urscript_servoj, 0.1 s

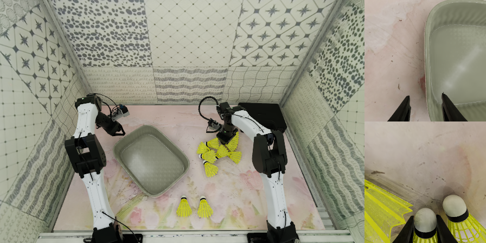R joints 16 135 115 -66 2 -30, 460 -180 25, 7 -3 -100, 72 -69 7, 28. L joints 15 136 132 -83 27 60, 472 357 100, 13 -44 -89, -72 -65 22, 40. Camera -104 49 878, 64 0 -77, -1 -100 0
servoj([0.2843, 2.3532, 2.0143, -1.1473, 0.0390, -0.5271]) # right
rq_move(177) # right
servoj([0.2657, 2.3797, 2.2989, -1.4565, 0.4736, 1.0557]) # left
rq_move(144) # left

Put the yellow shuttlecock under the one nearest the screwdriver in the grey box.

servoj([0.3403, 2.2943, 2.1266, -1.2771, 0.0565, -0.4721]) # right
rq_move(209) # right
rq_move(142) # left
